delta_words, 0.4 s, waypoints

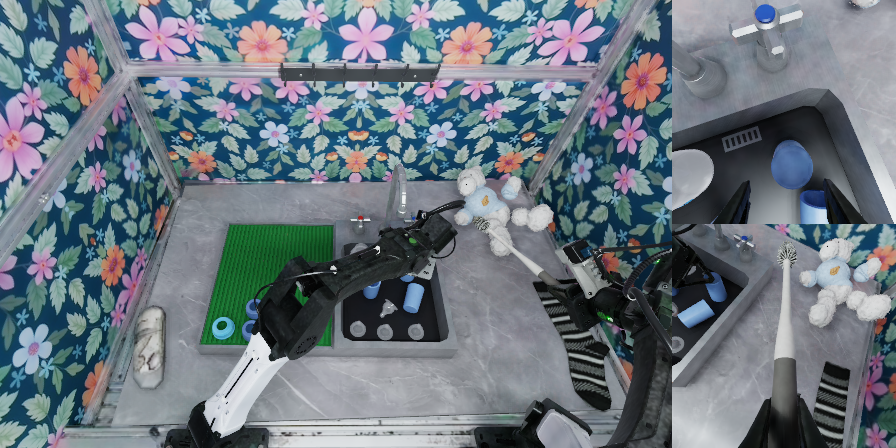R 438 616 353, -21 67 71, 88 -19 44, 19. L 193 754 506, 18 82 54, 95 1 -32, 52. Camera 856, 1 77 63, 100 -1 0

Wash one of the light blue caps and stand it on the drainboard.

R up 1 tipaway 0 close 19 L right 3 down 20 away 4 tipaway 0 open 1
